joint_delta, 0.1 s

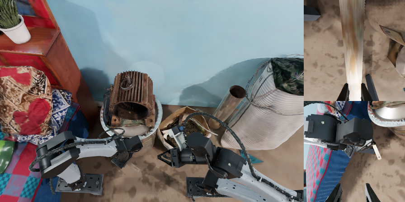R joints 59 39 45 -42 -19 50, 77 -75 641, 12 83 -55, 38 -55 -74, 36. L joints -60 92 40 -37 0 -116, 115 104 393, 1 -2 -100, 83 -56 2, 19. Camera -119 -26 1373, 52 0 -85, 3 -100 1

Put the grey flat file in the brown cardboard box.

R538520523496563550501 L500438556379505495487
